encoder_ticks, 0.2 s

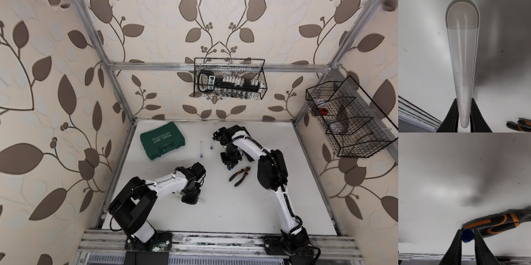R joints 30 141 123 -85 -4 20, 359 -79 49, -22 -4 -98, 16 -99 0, 15. L joints -40 93 49 -44 12 -116, 184 107 34, -8 -19 -98, 96 -26 -2, 14. Camera -98 69 918, 63 3 -78, 2 -100 -1
2385,3652,3451,1083,2000,2281,15,1588,3103,2611,1550,2183,732,14

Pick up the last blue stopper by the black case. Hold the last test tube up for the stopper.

2363,3684,3494,1084,1965,2419,0,1588,3095,2616,1551,2184,732,0
